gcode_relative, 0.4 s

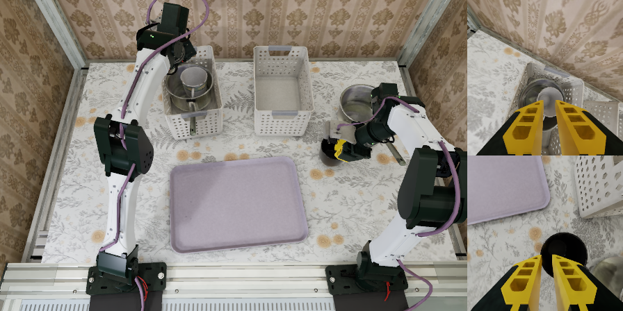R 322 -261 101, 9 45 -89, 99 -12 4, 15. L 583 194 210, 66 8 -75, 41 -87 27, 17. Camera -161 28 956, 48 0 -88, 0 -100 0

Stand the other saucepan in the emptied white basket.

T1 G91 G1 X27.4 Y-31.4 Z3.8 A-2.8 B2.2 C-15.3 S15.1
T2 G91 G1 X0.0 Y0.0 Z0.0 A0.0 B0.0 C0.0 S15.7
